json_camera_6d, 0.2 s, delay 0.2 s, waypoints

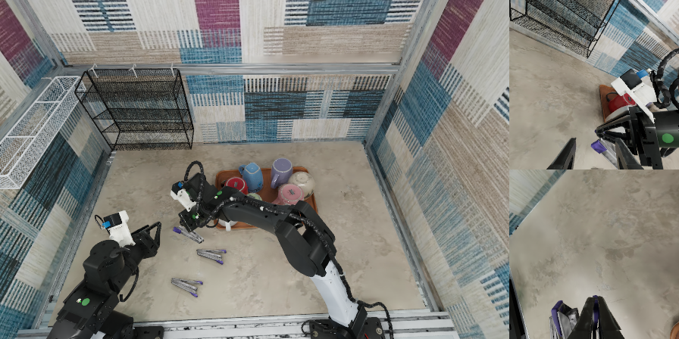R -226 168 872, -65 40 65, 55 -34 76, 6. L -290 164 774, 21 -53 82, 86 -30 -41, 40. Camera 883, -2 -64 -77
{"right": {"position": [-0.226, 0.168, 0.872], "rotation": [-0.525, -0.851, -0.003, 0.551, -0.343, 0.761], "gripper": 0.006}, "left": {"position": [-0.290, 0.164, 0.774], "rotation": [-0.465, -0.795, -0.390, 0.860, -0.300, -0.414], "gripper": 0.040}}

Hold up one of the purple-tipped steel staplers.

{"right": {"position": [-0.202, 0.118, 0.854], "rotation": [-0.231, -0.967, 0.107, 0.679, -0.082, 0.729], "gripper": 0.000}, "left": {"position": [-0.252, 0.158, 0.750], "rotation": [-0.594, -0.694, -0.407, 0.782, -0.380, -0.494], "gripper": 0.040}}
